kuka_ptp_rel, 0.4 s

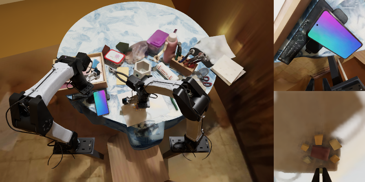R joints 47 110 71 -52 0 -47, 226 -63 23, -1 -1 -100, 100 7 -1, 7. L joints -14 89 73 -75 0 23, 256 245 132, -2 1 -100, -61 -79 1, 14. Camera -127 -16 857, 48 -1 -88, -1 -100 1

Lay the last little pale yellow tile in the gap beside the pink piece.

R: PTP_REL {A1 0.01, A2 0.34, A3 -0.04, A4 0.34, A5 0.00, A6 0.00}
R: GRIP(0.0)
L: GRIP(13.9)
